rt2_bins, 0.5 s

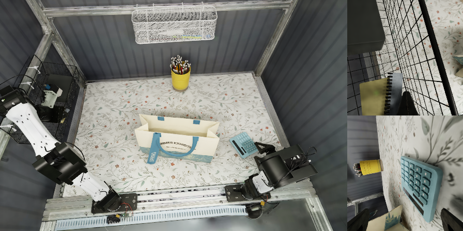R 172 -385 62, 84 31 -44, -41 -16 -90, 92. L 325 472 268, 48 -25 -84, -26 -96 13, 0. Camera -145 40 946, 53 -3 -85, -8 -100 -1

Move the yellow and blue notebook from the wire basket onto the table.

0 127 125 154 136 105 124 0 127 140 130 168 149 145 255
